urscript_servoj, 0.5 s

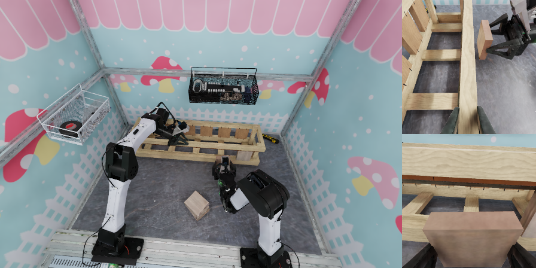R joints 35 112 29 75 33 1, 397 -135 92, 99 4 -12, 4 -100 6, 76. L joints -11 132 125 -66 56 71, 458 71 175, -1 -84 -54, -100 1 0, 19. Camera -105 -41 824, 70 4 -72, 7 -100 1
servoj([0.6146, 1.9627, 0.5089, 1.3156, 0.5752, 0.0172]) # right
rq_move(47) # right
servoj([-0.1928, 2.3002, 2.1762, -1.1569, 0.9840, 1.2395]) # left
rq_move(203) # left

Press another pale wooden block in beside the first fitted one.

servoj([0.6016, 1.9499, 0.5096, 1.4079, 0.6011, 0.0159]) # right
rq_move(157) # right
rq_move(255) # left
